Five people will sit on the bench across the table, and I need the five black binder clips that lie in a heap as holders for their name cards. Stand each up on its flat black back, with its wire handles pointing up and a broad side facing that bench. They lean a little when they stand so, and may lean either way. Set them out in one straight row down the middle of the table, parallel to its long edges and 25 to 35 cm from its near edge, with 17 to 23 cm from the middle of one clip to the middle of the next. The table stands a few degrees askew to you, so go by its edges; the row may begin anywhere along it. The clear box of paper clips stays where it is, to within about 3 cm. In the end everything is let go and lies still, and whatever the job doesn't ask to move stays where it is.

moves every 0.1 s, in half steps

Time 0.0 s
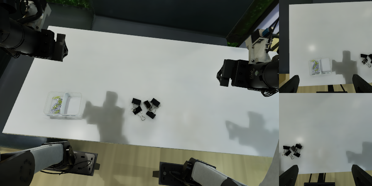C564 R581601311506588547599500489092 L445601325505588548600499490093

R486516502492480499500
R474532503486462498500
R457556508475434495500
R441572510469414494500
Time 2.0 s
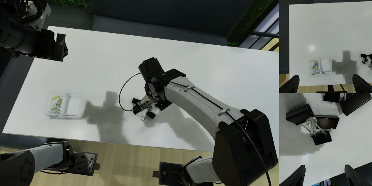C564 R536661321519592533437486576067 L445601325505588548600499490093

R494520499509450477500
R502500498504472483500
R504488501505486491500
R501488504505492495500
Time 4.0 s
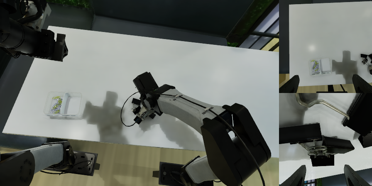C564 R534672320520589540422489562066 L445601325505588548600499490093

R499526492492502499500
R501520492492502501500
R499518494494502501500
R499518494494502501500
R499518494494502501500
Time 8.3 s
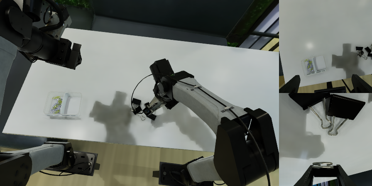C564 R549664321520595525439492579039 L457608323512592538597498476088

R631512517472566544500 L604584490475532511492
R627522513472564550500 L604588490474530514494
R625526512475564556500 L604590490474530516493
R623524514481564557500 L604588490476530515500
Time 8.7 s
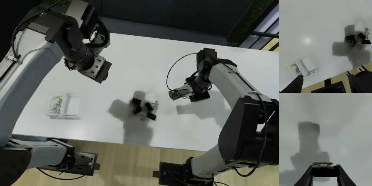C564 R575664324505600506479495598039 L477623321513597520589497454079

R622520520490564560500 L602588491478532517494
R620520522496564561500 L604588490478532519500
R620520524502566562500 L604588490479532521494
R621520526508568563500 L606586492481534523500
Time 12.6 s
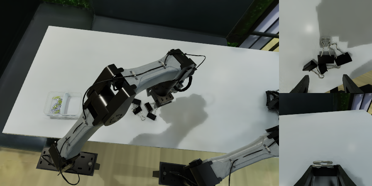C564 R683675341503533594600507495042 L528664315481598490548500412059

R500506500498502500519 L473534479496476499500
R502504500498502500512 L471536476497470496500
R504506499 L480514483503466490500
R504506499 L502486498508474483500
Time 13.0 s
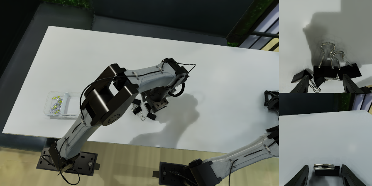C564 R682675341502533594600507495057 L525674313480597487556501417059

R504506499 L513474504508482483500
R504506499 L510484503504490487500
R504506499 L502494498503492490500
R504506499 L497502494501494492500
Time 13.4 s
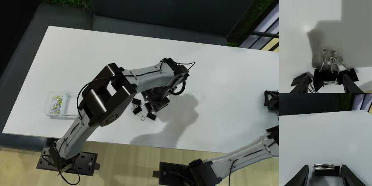C564 R682675341502533594600507495057 L527674314486598490560501420059

R504506499 L495504493499494494500
R504506499 L497502496499494494500
R504506499 L500504498501494494500
R504506499 L497502496499494494500
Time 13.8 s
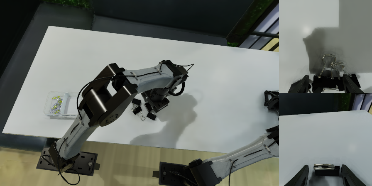C564 R682675341502533594600507495057 L528676315487599491560501420059

R504506499 L493498493497494496500
R504506499 L493496493
R504506499 L493496493
R504506499 L493496493
R504506499 L493496493
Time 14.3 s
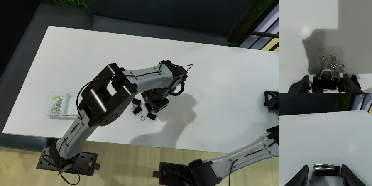C564 R682675341502533594600507495057 L528677315488599491561500421059

R504506499 L493494493
R504506499 L495494495
R504506499 L498494498
R504506499 L500494500
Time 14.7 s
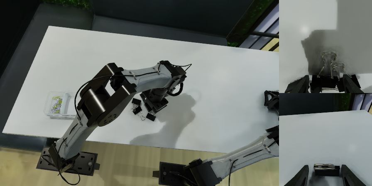C564 R682675341502533594600507495057 L527677313489599489562499422059

R504506499 L500494502
R504506499 L500494502
R504506499 L502494502
R504506499 L502496502
R504506499 L502496502
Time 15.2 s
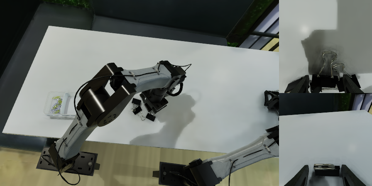C564 R682675341502533594600507495057 L526676313489599489563499422059

R504506499 L502496502
R504506499
R504506499
R504506499
R504506499
R502482488 L500504502500502500494
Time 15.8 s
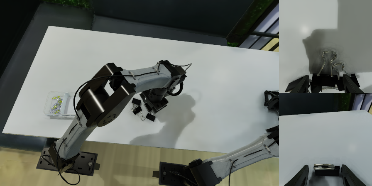C564 R682675341502533594600507495057 L527676314489599490562499422057

R503460473 L500508502500502500494
R504424453486502500500 L500508500500502500489
R508390438477500495500 L498508498500500502489
R521372445475498481500 L498508498498500502489
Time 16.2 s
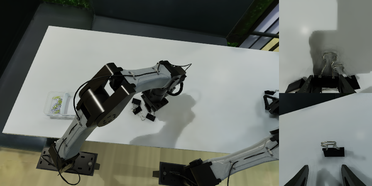C564 R677674331496547588596526491057 L527676314490599490562499422043

R540360464479492462500 L498506498500500502489
R543368492492490455500 L498506498500502502489
R543384508504490453500 L498506498500502502489
R534404512507492461500 L498500498500502502494
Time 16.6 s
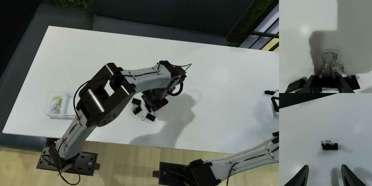C564 R679668327497556582598520490057 L527676314490599490562499422040

R526416511508494471500 L498494498498500502494
R524416511510494472500 L500480498498500502494
R524414513510494472500 L502466500500500500504
R520422512511494476500 L507442505
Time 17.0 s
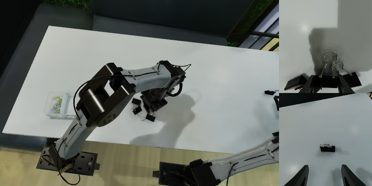C564 R681663328500556583599513492057 L525675312487598488563499422040

R513440508508496483500 L514418512505502495500
R503468506505498493500 L518428516507502491500
R498496502 L518452516507502491500
R496508503 L511474511505500495500
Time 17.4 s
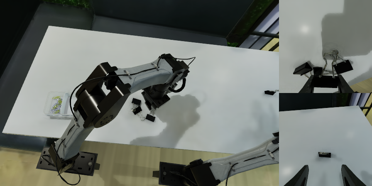C564 R683656328502554584600506493057 L526668313489599489563499422040

R496508503 L509486507
R498508502 L509486507
R498510500 L509486507
R498510500 L507488505
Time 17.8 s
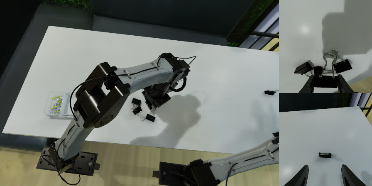C564 R683656329502553585600507494057 L527666314489599490562499422040

R500510500 L504494503
R498510500
R498510500
R498510500
R498510500
R498510500
R498510500
R498510500
R498510500
R498510498
R498510500
R498510500
R498510500
R498508500
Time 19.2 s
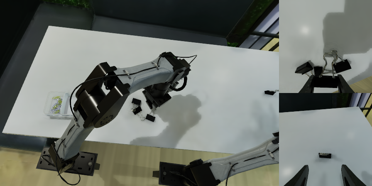C564 R683656329502553585600507493057 L527666314490599490562499422040

R498508500
R498506500
R498504500
hold
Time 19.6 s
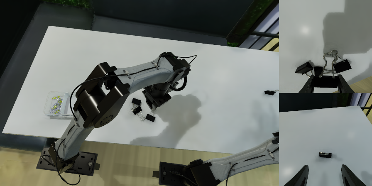C564 R683657329502553585599508493058 L527666314490599490562499422040

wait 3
L522500511509492489500
L545500520517484478500
L571500533530470464500
L579502532535460459500
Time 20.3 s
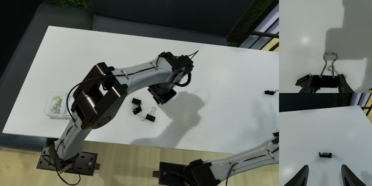C564 R683657329502553585599508493058 L538665321508600505569498427040

L589508531541452458500
L591516532545444458500
L590522539551438461500
L582524544556434466500
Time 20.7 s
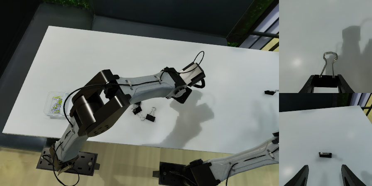C564 R683657329502553585599508493058 L557663328532589534581493442040

L582528552563430472500
L576554558564428479500
L573564565567428487500
L572544569573428486500
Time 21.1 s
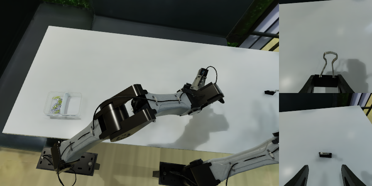C564 R683657329502553585599508493058 L579665337530559575595491469040

L557530563569436489500
L539530551562442494500
L508548531541458503500
L486562516523474507500
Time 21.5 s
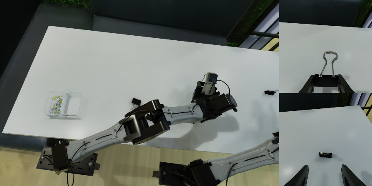C564 R683657329502553585599508493058 L589667345513534593599489490040

L480562505511486509500
L486556500505492507500
L490552497503494508500
L492552497501496508500
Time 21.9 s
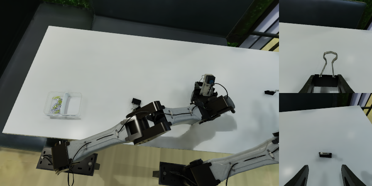C564 R683657329502553585599508493058 L588669345509530595599489494040

L494550497501498508500
L496548497499498508500
L496548497499498508500
L493548495499498508500
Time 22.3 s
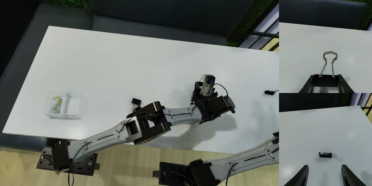C564 R683657329502553585599508493058 L588670346508530595599490494040

L491546495499500508500
L495530495
L495516495
L495514495
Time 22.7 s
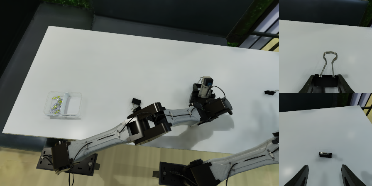C564 R683657329502553585599508493058 L587674345508530595599491495040

L496512497
L498506498
L498506498
L498506498
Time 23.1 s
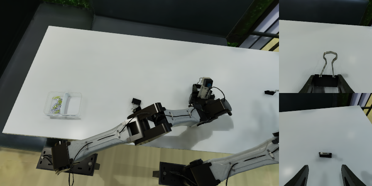C564 R683657329502553585599508493058 L587674345507529595600492495040

L498506500
L500506500
R459504497492480497500 L500506500498500500518
R419506495481460496500 L500506500498500500518
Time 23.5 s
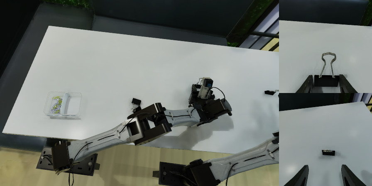C564 R678659327495557582599515496058 L587674345507529595600493495052

R386500493476440487500 L500476500498500500511
R382484506480424468500 L500448502
R374484511483416460500 L498408502
R372484507484412456500 L503364504501500490500
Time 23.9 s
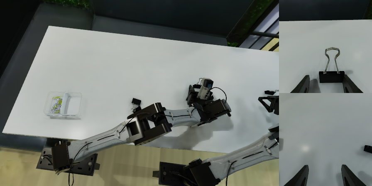C564 R654663326467568565594520527058 L584675344504533594600502495057

R371480499486412451500 L468336500496502482500
R364474492486412453500 L435322498493502477500
R363468488486412451500 L402330493489502475500
R363472486486414453500 L385350497485500476500
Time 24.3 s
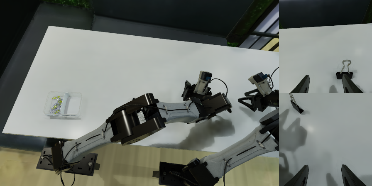C564 R629664326455580539576511565058 L571657340505539592600504493057

R362478482486416453500 L371380501481500478500
R366482481488418455500 L368398497479500481500
R371484483492418453505 L372404493478502483500
R373484485496420452505 L373402489480502483500
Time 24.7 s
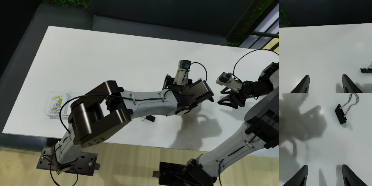C564 R603665324459590512542507590061 L546646338504551586600504493057

R373486485498422454500 L375400488480502483500
R375486484500422454500 L373402489480502483500
R377488486504424453500 L375406488480502485500
R377488488508426455500 L375410486480504487500
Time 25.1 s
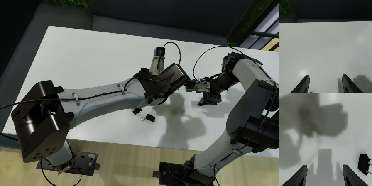C564 R578666322477597496500504600062 L522635335503562579600502495057

R377486488512428456500 L375414484480506488500
R378486490517428457500 L375416482480508488500
R378488492521430459500 L375418482482508488500
R378488496523432461500 L376420480483510490500
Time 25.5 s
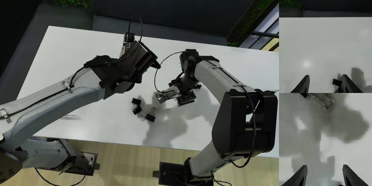C564 R553667320498600497459502591062 L497625333501572569600501497057

R381488498527434462500 L378422480483512492500
R379486500531434464500 L382418479483514492500
R379486502536436467500 L387406485487516490500
R377484504537436471500 L390392488492516487500
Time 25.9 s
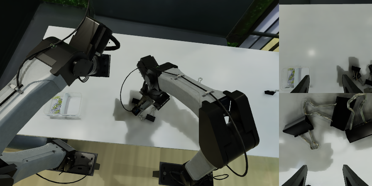C564 R528668318511598514426498567062 L471619328498584555600503499057

R392488504535440475500 L389392486494518489500
R400494507533444477500 L391394486495520491500
R443492510524464483500 L404400489499522492500
R481490511514480486500 L415412497501524494500
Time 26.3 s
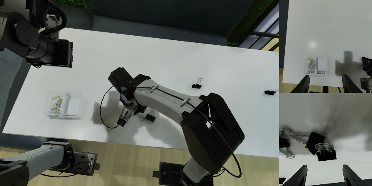C564 R512669317512595530411496546062 L450609325498589545600501501057

R500484516509492491500 L456436504505524493500
R502486516507496493500 L491450511511522494500
R500486514507496495500 L511460509514518496500
R498484514508496497500 L509460507516510496500
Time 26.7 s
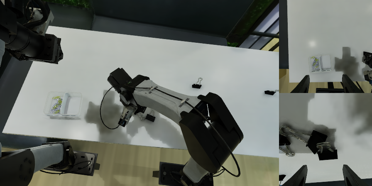C564 R513669317515594532410499544062 L444606325503591542600500493057

R498484512506496499500 L507462505516506496500
R495486511 L505462505514504496500
R495488507 L504468503512502496500
R497492504 L502478500508500499500
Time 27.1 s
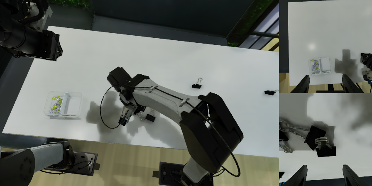C564 R513668319515593534409499542062 L445602326506589546600499490057

R498494502 L502490498
R498494500 L500494498
R498496500 L500494498
R498496500 L500494498
R498496500 L500496498
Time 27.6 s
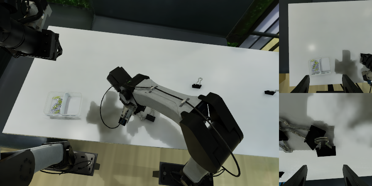C564 R512668319515593534409499542062 L445601325506588547600499490057

R498496500
R498496500
R500496500
R500496500
hold
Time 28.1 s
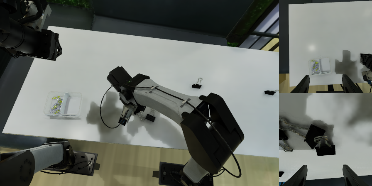C564 R512667319514593534409498542062 L445601325506588547600499490057

hold
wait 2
R503522494498502502500
R507542489496504503500
R508550485496504501500
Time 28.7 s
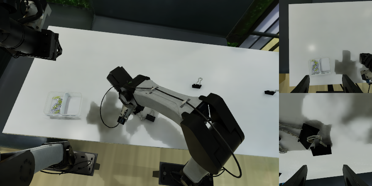C564 R511668320512592537409494542062 L445601325506588547600499490057

R512552484494502499500
R507550489494502499500
R508552487492502497500
R512550484489502493500
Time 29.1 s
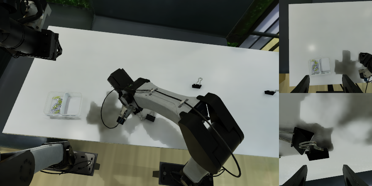C564 R510670321509591540410491542062 L445601325506588547600499491057

R515548480487502494500
R515542480489502493500
R515538480489502493500
R513538480489502493500
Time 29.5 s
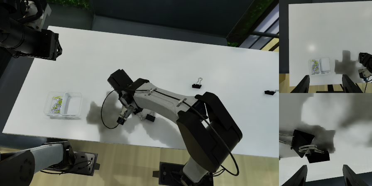C564 R510672321510592539410491542062 L445601325506588547600499491057

R514538482489502493500
R512532484489502495500
R507518489494500497500
R503508496
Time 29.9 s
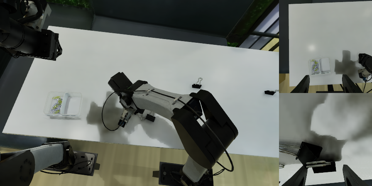C564 R512676319512593535410495543062 L445601325506588547600499491057

R502504498
hold
hold
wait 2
R502508500500500500494
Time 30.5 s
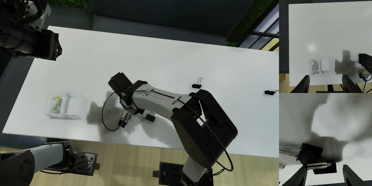C564 R512676319512593535410496543061 L445601325506588547600499491057

R500514500500500500494
R500512500500500500489
R500506502500500500489
R498504502500500502489
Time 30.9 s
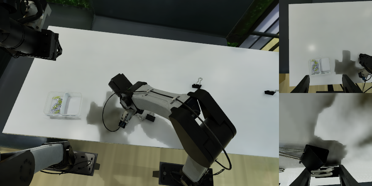C564 R512677319513593535410496543048 L445601325506588547600499491057

R498504500500500502489
R498504500500500502489
R498502500498500502489
R500498498498500500489
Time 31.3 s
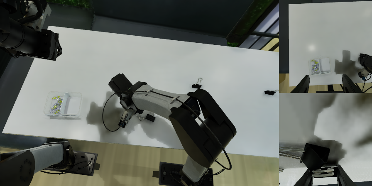C564 R512677319513593535410496543039 L445601325506588547600499491057

R500492498498500500494
R500478498498500500494
R496464501500500502494
R494438503501500504504
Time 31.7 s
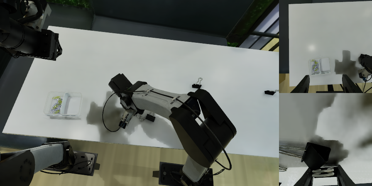C564 R513677317515594532410499543039 L445601325506588547600499491057

R491414509505500505500
R485416520509500509500
R479430527514500512500
R485452520511500509500
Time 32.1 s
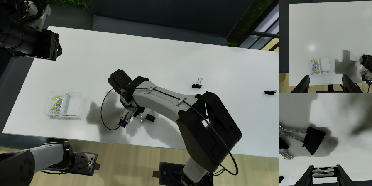C564 R513671317514594531410499543039 L445601325506588547600499491057

R490462515509502507500
R492462515509502505500
R492462515509500505500
R490466515509500507500
